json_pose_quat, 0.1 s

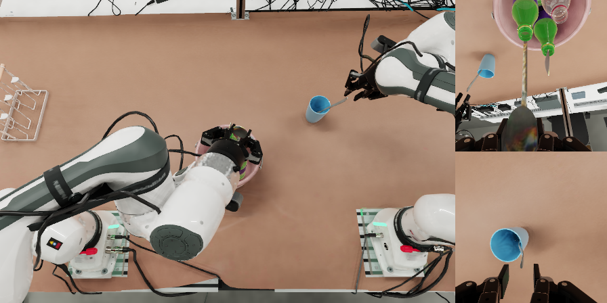R 413 -353 227, 9 21 -97, -39 -89 -23, 34. L 205 26 422, 71 -28 -64, 38 92 2, 38. Camera -47 49 1027, 32 1 -95, -1 -100 -2
{"right": {"position": [0.413, -0.353, 0.227], "rotation": [0.112, -0.973, 0.202, -0.022], "gripper": 0.034}, "left": {"position": [0.205, 0.026, 0.422], "rotation": [0.417, 0.181, 0.888, -0.073], "gripper": 0.038}}

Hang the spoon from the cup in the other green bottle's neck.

{"right": {"rotation": [0.112, -0.973, 0.201, -0.022]}, "left": {"position": [0.207, 0.026, 0.415], "rotation": [0.419, 0.177, 0.887, -0.075], "gripper": 0.000}}
